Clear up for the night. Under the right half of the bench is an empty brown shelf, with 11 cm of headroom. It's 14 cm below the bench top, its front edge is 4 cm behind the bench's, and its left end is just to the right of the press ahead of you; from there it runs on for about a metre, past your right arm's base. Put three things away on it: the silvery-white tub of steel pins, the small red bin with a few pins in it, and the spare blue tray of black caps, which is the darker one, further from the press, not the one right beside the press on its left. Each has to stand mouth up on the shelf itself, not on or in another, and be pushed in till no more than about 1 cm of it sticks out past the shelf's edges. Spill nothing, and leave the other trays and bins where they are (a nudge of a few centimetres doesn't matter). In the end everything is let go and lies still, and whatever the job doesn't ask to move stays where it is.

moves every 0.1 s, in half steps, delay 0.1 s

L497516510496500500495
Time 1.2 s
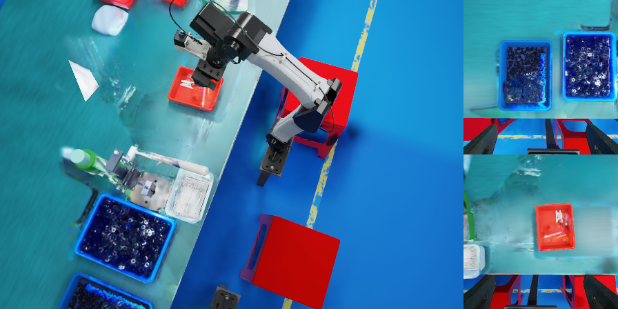C575 R481701367456589515533501594092 L423701200457589515532500595092

L495532517492500501495
L490568536480500503479
L489592547470498507481
L494614553462494507465
L493626550455488512473
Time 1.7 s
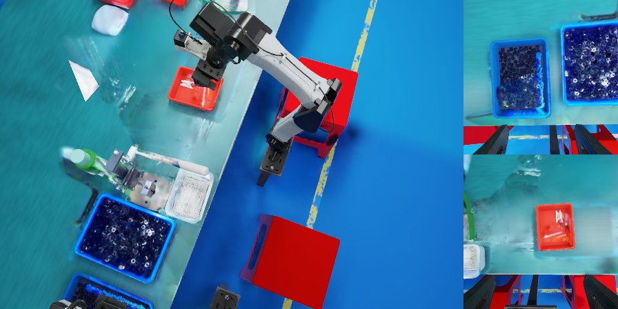C575 R481701367456589515533501594092 L421715209458591508538509592062

L491630544455486517477
L486634537456484518489
L485628512461484516495
L485618493469486515500
L483596470480488514500
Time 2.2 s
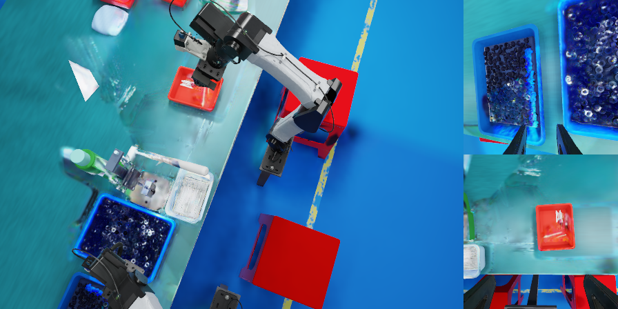C575 R481701367456589515533501594092 L419747221452586484535536586033

L485584459486494509500
L487562460491496505500
L491544465492498501500
L494522477492500501500
L495508487494502500500
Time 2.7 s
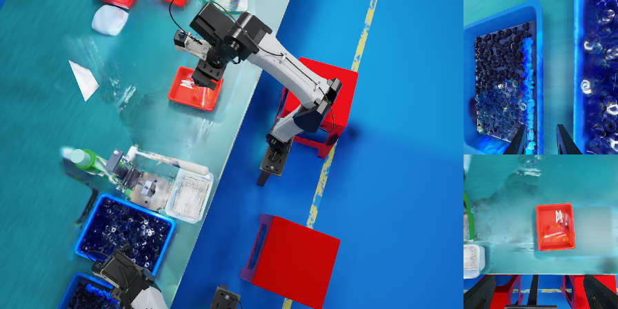C575 R481701367456589515533501594092 L418760216449584479531540586033

L495502491
L493500492
L493500492
L493500492
L495502493
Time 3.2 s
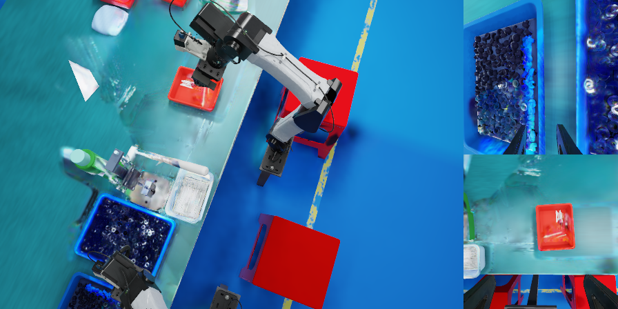C575 R481701367456589515533501594092 L418760215449583479532541585033

L496502495
hold
hold
hold
hold
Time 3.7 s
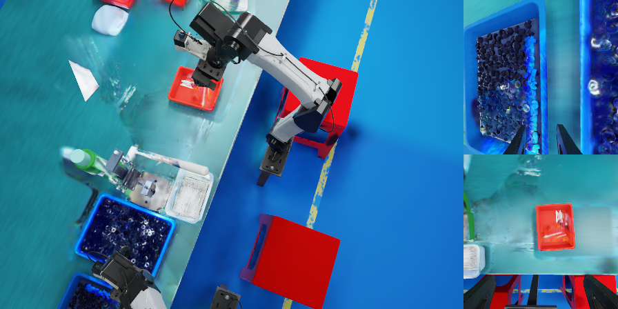C575 R481701367456589515533501594092 L417761215449583478532543585033

L498510501
L496520500
L492538495
L490550489501498497500
L492552484
L498548484
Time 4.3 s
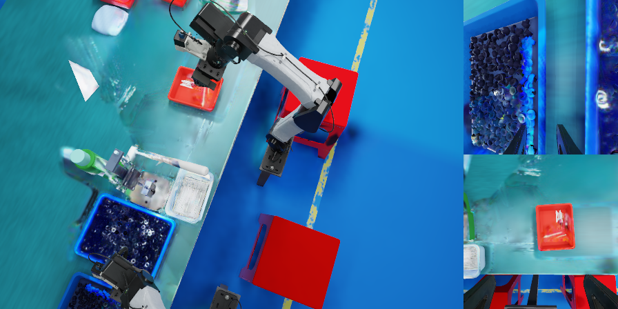C575 R481701367456589515533501594092 L414767213448582477530543586033

L500536489
L502528495502504495500
L502516499
L503508503501504497500
L502504506
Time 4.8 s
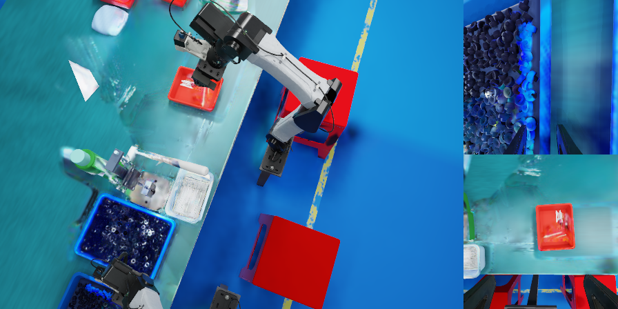C575 R481701367456589515533501594092 L414772210448582476529543585033

L503502508
L503502508
L503502508
L503502508
L502502506
L502502506
L502502506
L501502504
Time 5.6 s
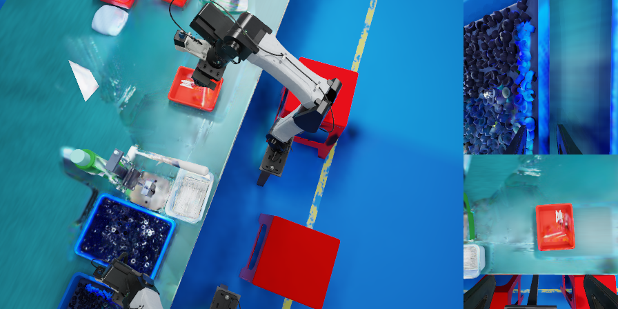C575 R481701367456589515533501594092 L414773210448582477530543585033

hold
hold
hold
hold
L500500500500500500467
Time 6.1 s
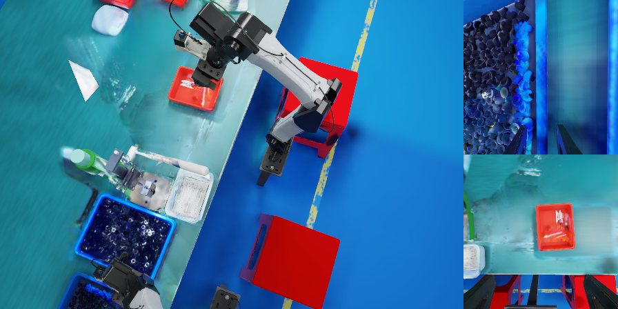C575 R481701367456589515533501594092 L414773210449583477531542585033

L500500500500500500467
L501500502500500500490
L501500502499500498492
L500500500500500500492
L498500501500500500492
L499488498
L499476498
L497448499
L493420498
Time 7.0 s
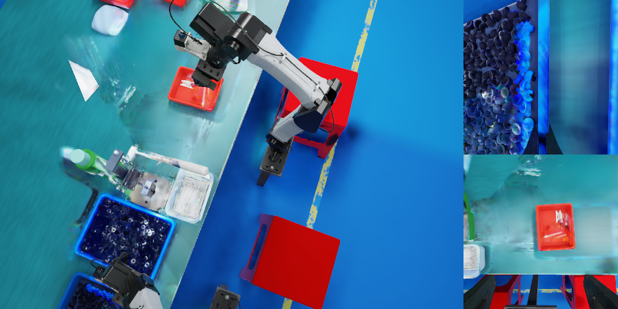C575 R481701367456589515533501594092 L414773210450583477530541586008

L487412499498502507492
L472412500501500515492
L460420502501498521492
L456426503502496523492
L456430501501496525492
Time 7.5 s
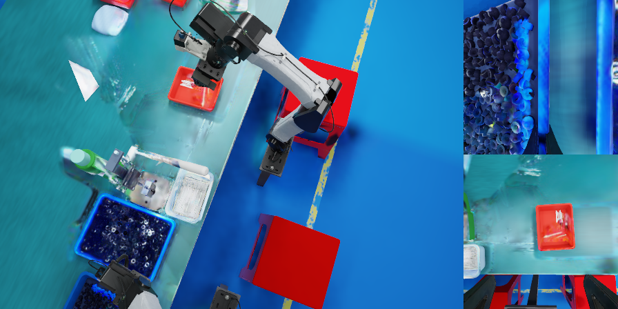C575 R481701367456589515533501594092 L419769210458588478537538585008

L456432501499496526492
L455432499499496526492
L455432499499496526492
L456436497499496526492
L467452491495494521492
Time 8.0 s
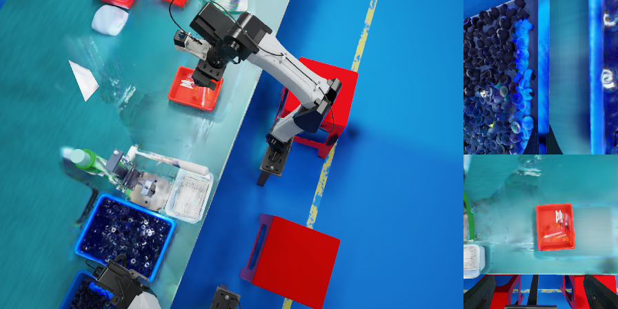C575 R481701367456589515533501594092 L417765212455587481536537586008

L479472484492494514492
L487488483490494508492
L493494488493496505492
L495496493495498504492
L497498497
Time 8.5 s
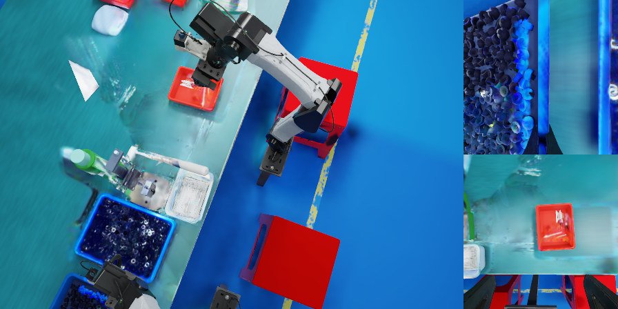C575 R481701367456589515533501594092 L414761210450584478532541585008

hold
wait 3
L519508510499506498492
L539514518498510494492
L568508539496522495492
L595504555496532495492
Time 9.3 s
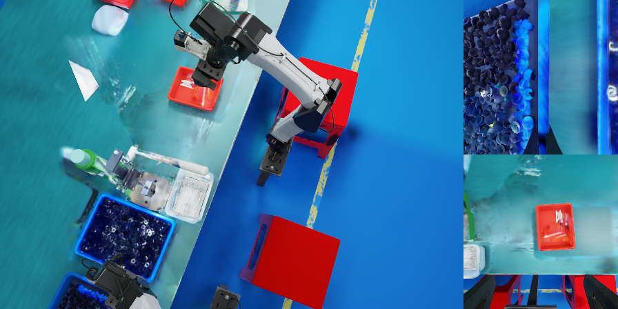C575 R481701367456589515533501594092 L415759212448582479533543584008

L624502565497544492492
L636500569497548492492
L648500565495552493492
L649502558496552495492
L651504551497550497492
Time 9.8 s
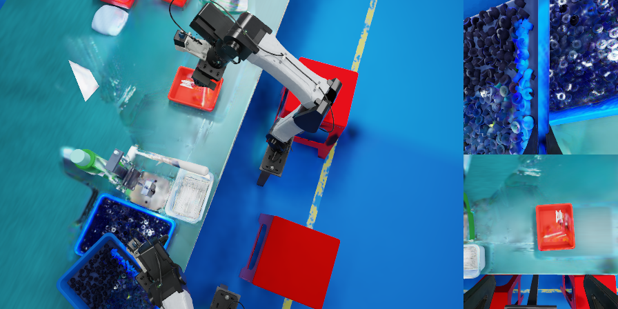C575 R481701367456589515533501594092 L438753230444583500563543565008

L649504545497544499492
L649516541495538498492
L648524537491532499492
L648520533494526502492
L649516528497524503492
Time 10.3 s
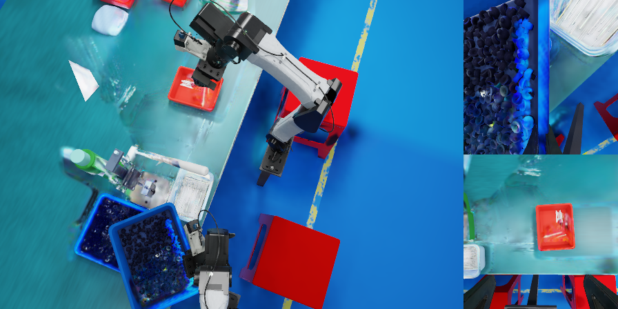C575 R481701367456589515533501594092 L471753243449584520584543534008

L648508514501524504492
L646504502502526506492
L647510493501532504492
L645518489501538504492
L621556481495544508492
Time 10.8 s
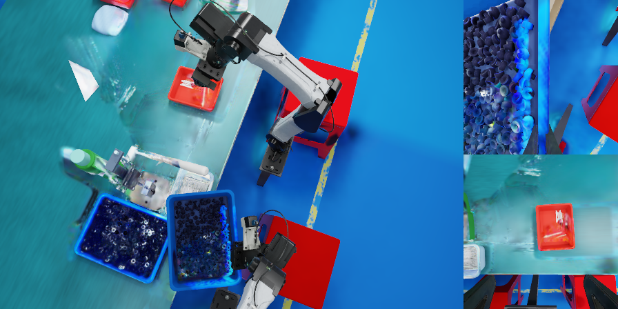C575 R481701367456589515533501594092 L507752249460584537591540508008

L598590477488550513492
L564628483485548518492
L533658479481548524492
L494682479479538529492
L473690478477530530492
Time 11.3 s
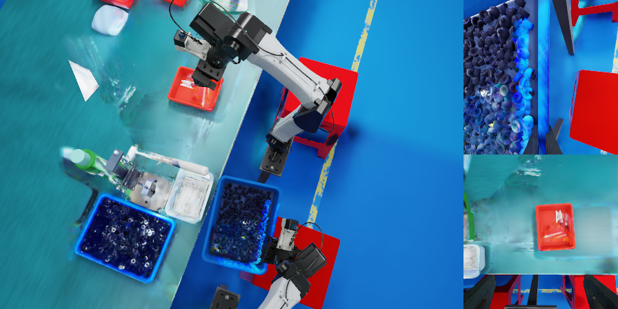C575 R481701367456589515533501594092 L532768255478582553592536483008

L453682489476522528492
L438672499475516526492
L416636531479510523492
L406608556483508519492
L387574569483508517492
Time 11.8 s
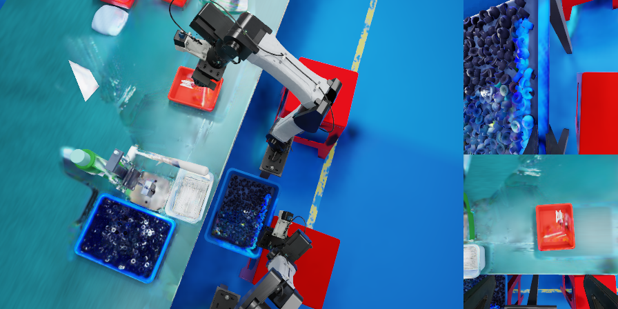C575 R481701367456589515533501594092 L528799267480582553589538475008

L384552579484510514492
L392538576483514513492
L405536573484516508492
L430540560482518504492
L449544553481518501492
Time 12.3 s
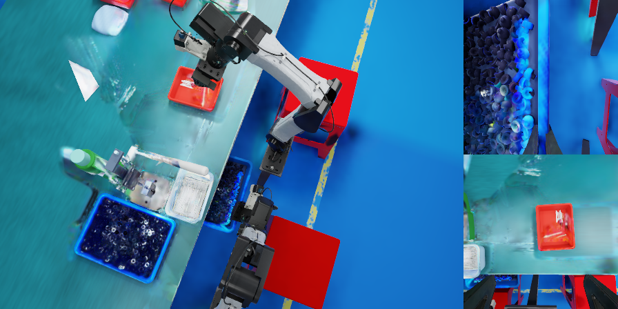C575 R481701367456589515533501594092 L506802287473582551588543477008

L476542551482518498492
L492540554486518497492
L508536557488520496492
L517534558489520493492
L525516563493522492492
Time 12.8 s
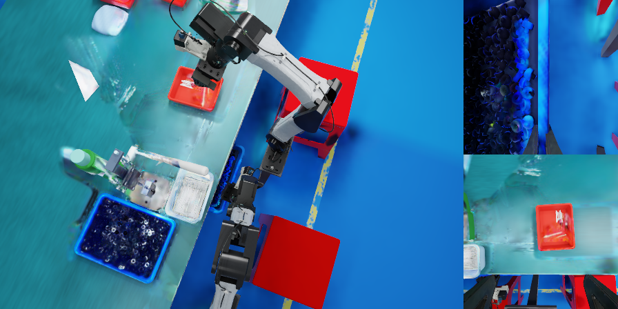C575 R481701367456589515533501594092 L499805304474583549585544471008

L530498570498524490492
L531498561498522490492
L531508548498520490492
L528522524495518491492
L525534504490514491492
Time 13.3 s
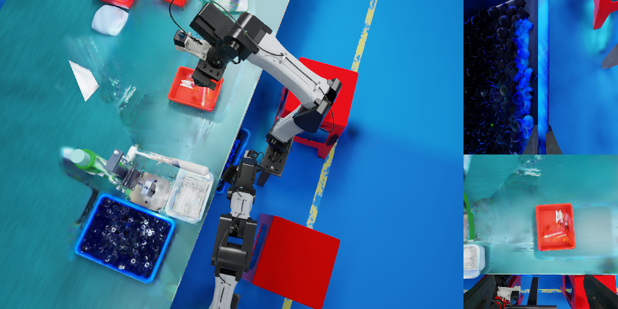C575 R481701367456589515533501594092 L501801320479581555582545464008

L520536491488512491492
L518530491490508491492
L519522493494508489492
L518518498496506489492
L518518498496506489492
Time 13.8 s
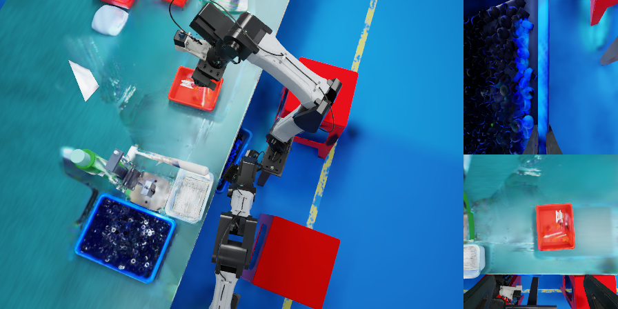C575 R481701367456589515533501594092 L502804319479583552581544461008

L518518498496506489492
L517516494497506491492
L512512493497504492492
L507508495
L503504497
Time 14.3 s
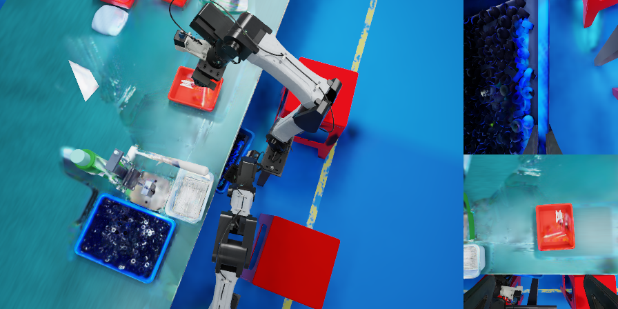C575 R481701367456589515533501594092 L504805319484584551582541459008

L501504497
L499504496
hold
hold
L499502496
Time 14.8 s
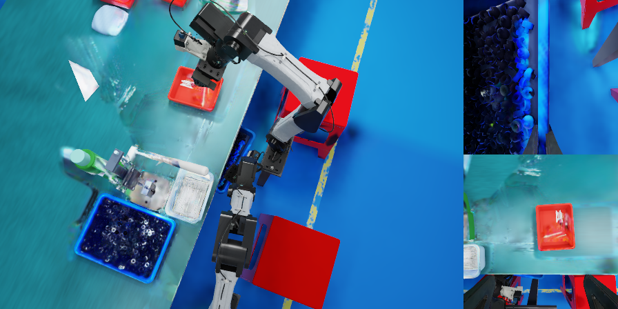C575 R481701367456589515533501594092 L504805319485584552582540458008

L498502494
L499502496
L499502496
L499502496
L502532478490502497492
L508564457485502493492
L504564460485502495492
L501554468489500498492
L496558459492498507514
L491564452498498518500
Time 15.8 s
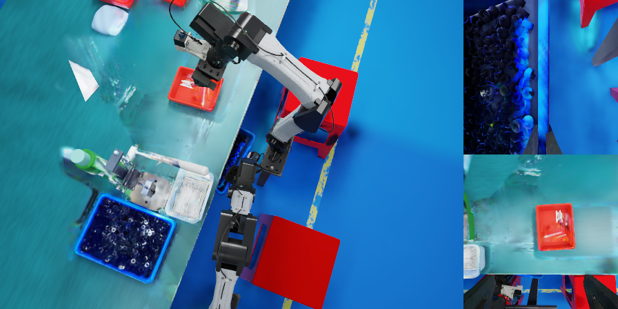C575 R481701367456589515533501594092 L504808319485584552582540459009

L483560453508500529507
L476562451514502538500
L471558457515508546504
L466556459510512552500
L471548472503512561505
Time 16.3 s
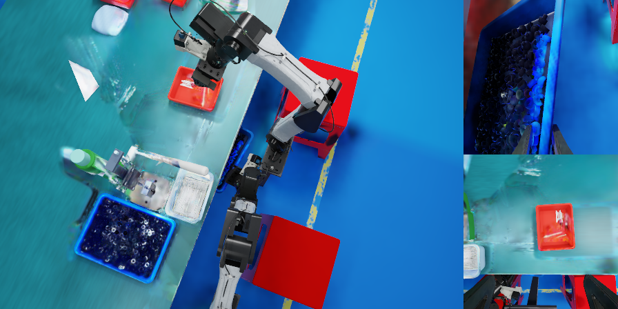C575 R481701367456589515533501594092 L501807323471562573575562476023

L479544484498512565500
L479546491493506569500
L473544501493500567500
L453542511494496564500
L432538519496492559500
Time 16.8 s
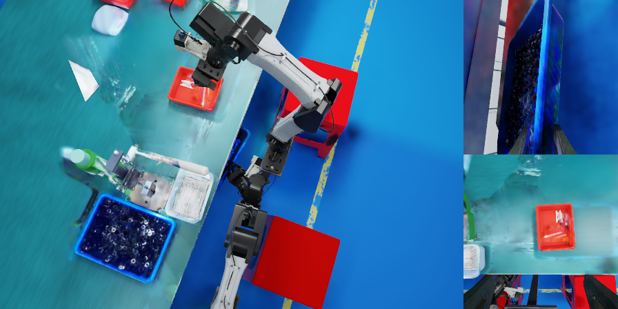C575 R481701367456589515533501594092 L499807326455538581546588485026

L423538522493490550500
L415538525487488539500
L415540525482484526500
L417544524479482518500
L434544518482484509500
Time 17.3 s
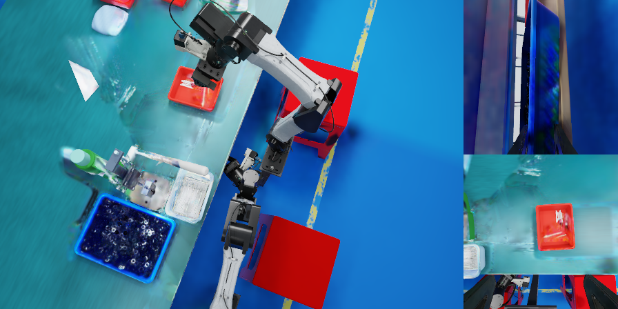C575 R481701367456589515533501594092 L489807335442522579524597490027

L448544509485488506500
L462512507493490505500
L471480513501490504500
L474484512501494504500
L481488511
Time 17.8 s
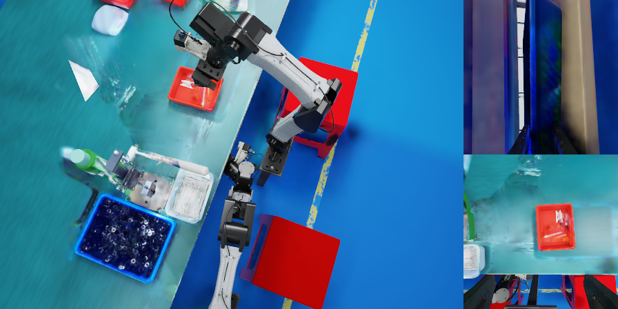C575 R481701367456589515533501594092 L483806338434521573521597491027

L486496509
L489498510
L491498510
L491498510
L493500509
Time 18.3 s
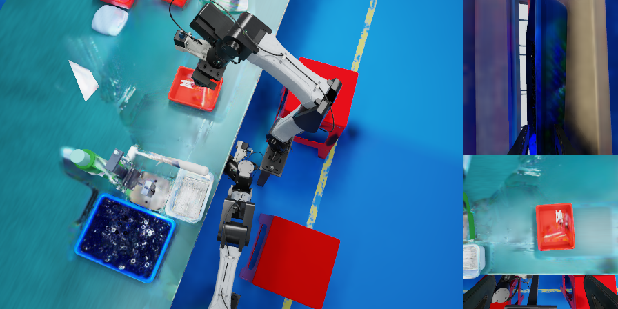C575 R481701367456589515533501594092 L481805338433520571519598491027

L496500508
L502502506
L506504504
L506504504
L506504504
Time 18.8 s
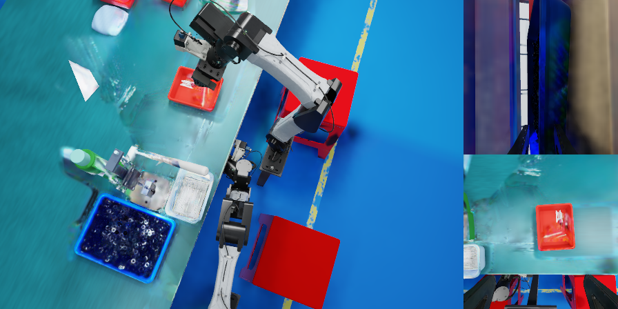C575 R481701367456589515533501594092 L480804339433519571520598492027

L505504502
L504504500
L504504500
L504504499
L502504499
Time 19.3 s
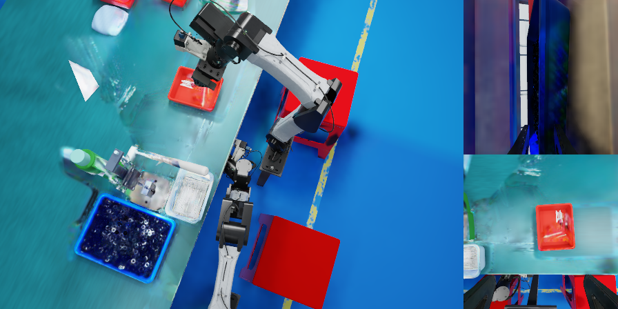C575 R481701367456589515533501594092 L480804339433520572520598492027

L502504499
L501504497
L501502497
L501504497
L501504497
L501504497
L504496499
L506488500502500499500
L518468498506500498506
L530448495510500498506
L528452496508500499505
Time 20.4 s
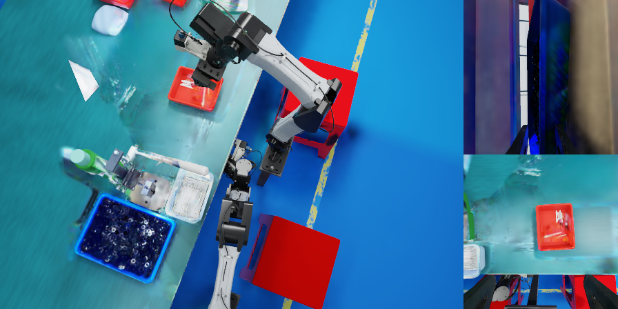C575 R481701367456589515533501594092 L480804340434520572520598492031

L522462496508498499500
L519462499508498499500
L517462500508498499500
L517462500508498499500
L517462500508498499500
L514464503510498498500
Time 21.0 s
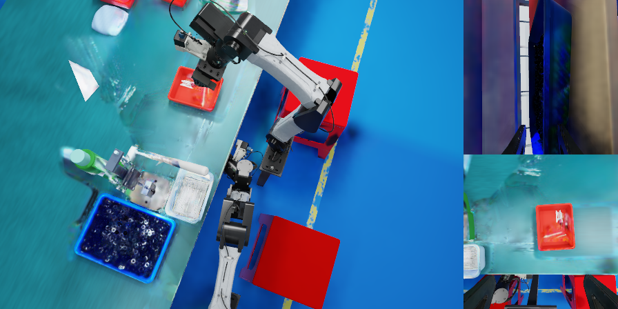C575 R481701367456589515533501594092 L481803339434520572520598491034

L508466505509498497500
L503468508509498497500
L502470510509498497500
L500470511509498497500
L500470511508498497500
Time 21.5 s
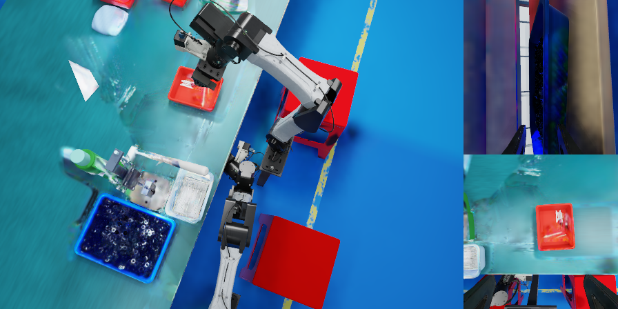C575 R481701367456589515533501594092 L483803338434520572520598491034

L498472511508498499500
L500472511508498499500
L500472511506498500500
L500472511506498500500
L499474509506498500500
L499474509506498500500
L499474509506498500500
L499476509506498500500
L499476509506498500500
L499476509506498500500
L499476509506498500500
L499476509
L499478509
L499478509
L499478509
L499478509
L499478509
L501480508
L501480508
L499480509
L501480508
L501480508
L501480508
L501480508
L501480508
L500482500
L499484492
L499490468504500494500
L499494445502500493500
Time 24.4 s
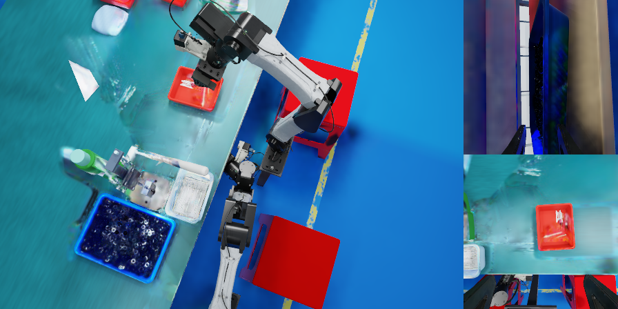C575 R481701367456589515533501594092 L483802337434520573520598492034

L506500423496498489500
L500500500500500500500
L500500500500500500500
L497498499
L497504497
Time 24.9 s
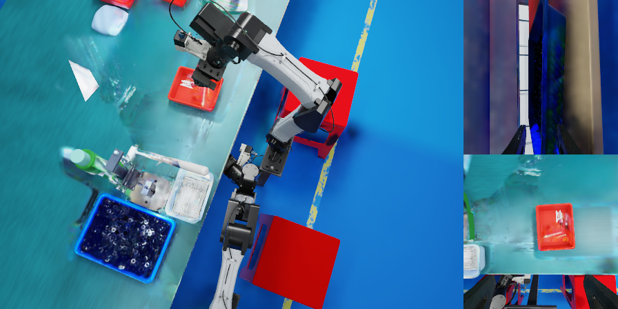C575 R481701367456589515533501594092 L485802334434521572522597492034

L494508496
L493510494496500506500
L493512494494500507500
L493514494494500507500
L493516494494500507500
L493518494494500507500
L493518494494500507500
L493520494494500507500
L493522494494500507500
L493524494494500507500
L493536492495500508500
L491546488493500509500
L491552486493500509500
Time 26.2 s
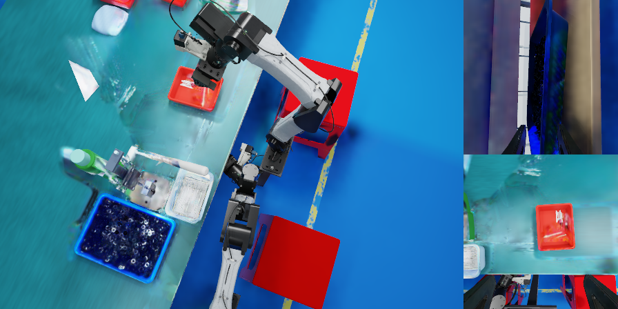C575 R481701367456589515533501594092 L486802335435521573524597494034

L500500500500500500500
L500500500
L500504500
L498494501
L497486503
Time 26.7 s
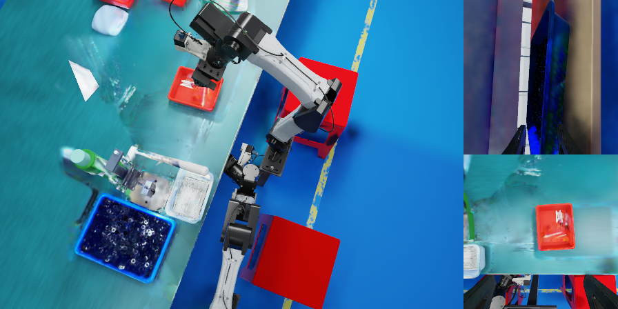C575 R481701367456589515533501594092 L486801335435520573525597496034

L495476504
L496466506
L496466506
L496466506
L495466508
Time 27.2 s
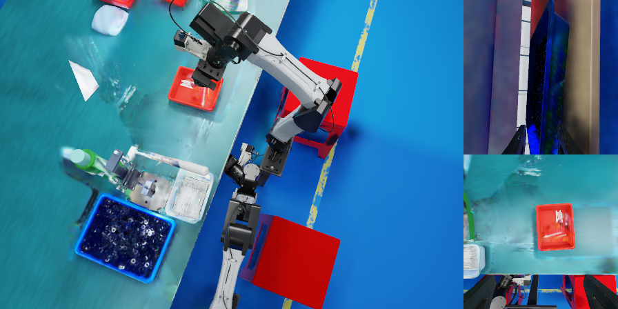C575 R481701367456589515533501594092 L487802334435521573526597496034

L493472505
L492476503
L492476503
L490482502
L489488500
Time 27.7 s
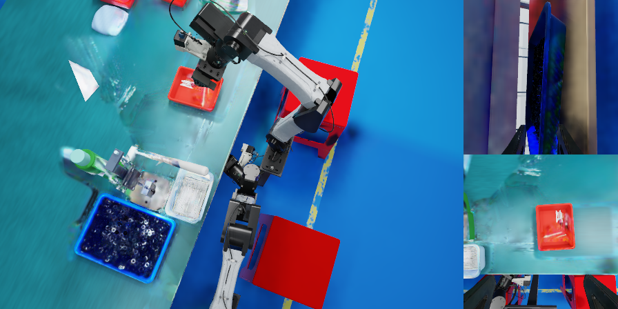C575 R481701367456589515533501594092 L487802334436522574526596494034

L489488500
L487492499
L486494497
L488494496
L486496497
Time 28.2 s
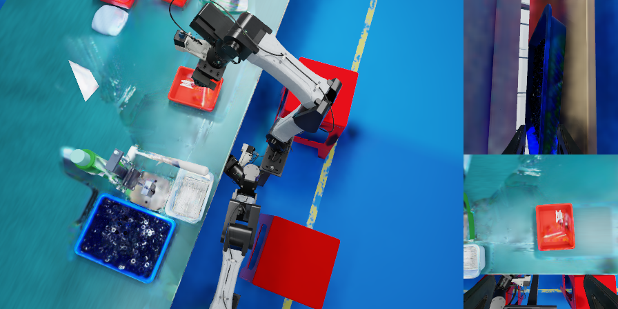C575 R481701367456589515533501594092 L487802334436522574526596494034

L486494497500496504500
L486494497500496504500
L486494497500496504500
L486494497500496504500
L486494497500496504500
L486494497500496504500
L486494497500496504500
L486494497500496504500
L486494497500496504500
L486494497500496504500
L486494497500496504500
L486494497500496504500
L486494497500496504500
L486500492500496504500
L487504488500496504500
L487504488500496504500
L486510484500496504500
L484516480498494505500
L482516479498494505500
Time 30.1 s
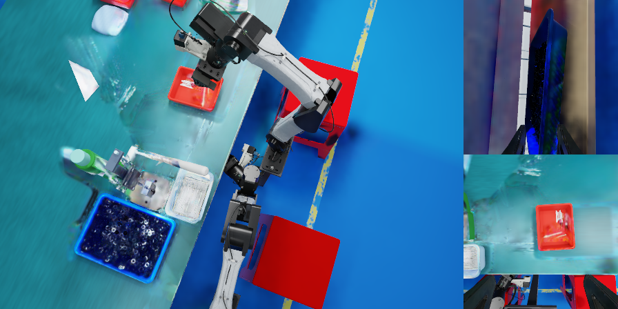C575 R481701367456589515533501594092 L488801334437521575527596496034

L479520478496494506500
L479524478494494507500
L500500500500500500500
L500500500500500500500
L494496507
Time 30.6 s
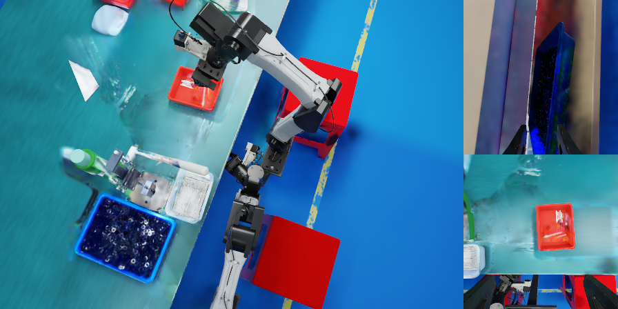C575 R481701367456589515533501594092 L491797335438518576528596500033

L493498505
L491498505
L491498505
L491500505496500506500
L489500504496500506500
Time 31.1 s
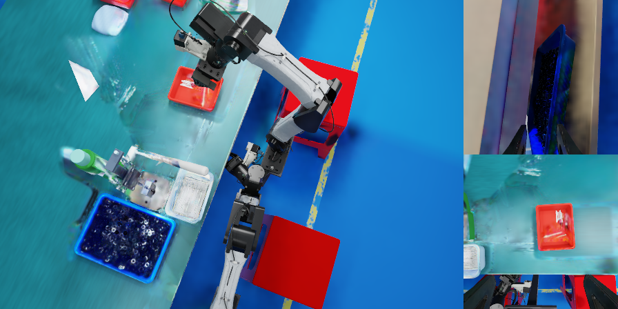C575 R481701367456589515533501594092 L492797335438519576529596501033

L489500504496500506500
L489500504496500506500
L489500504496500506473
L489500504495500504473
L494516502494502502490
L500500500500500500505
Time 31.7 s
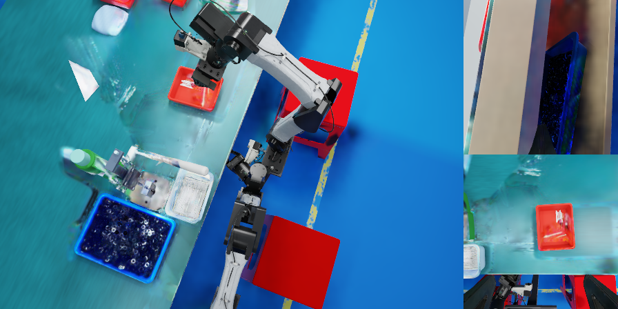C575 R481701367456589515533501594092 L493791336437516576527596503000

L500500500500500500505
L498502501500500500505
L497502499500500500505
L496504500500500500505
L496504500499500498505
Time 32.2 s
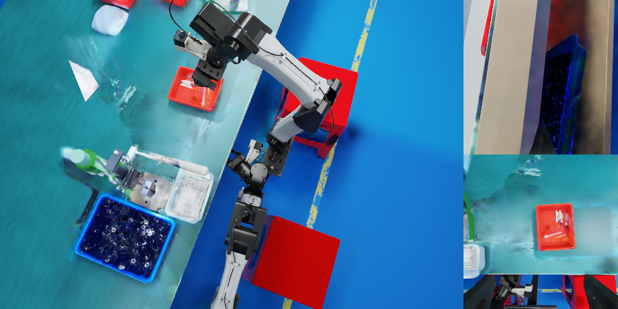C575 R481701367456589515533501594092 L494791336437515576526597502000

L496504500499500498505
L494510496499500498506
L492516495501498497506
L492516495499498498506
L490522491499498498506
L490526489501498497506
L490528489499498498506
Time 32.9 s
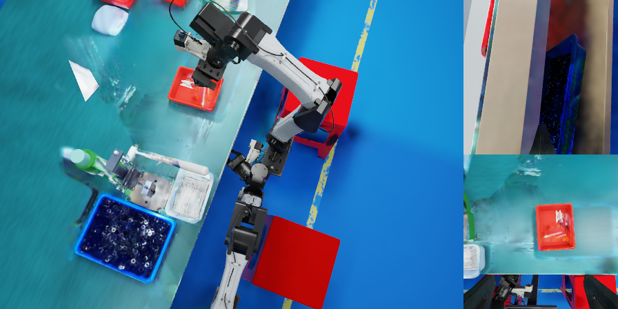C575 R481701367456589515533501594092 L494791336437515576526597502000

L487528488499498498506
L485530488499498498505
L485530488497498499505
L485530488497498499506
L485532488497498499506
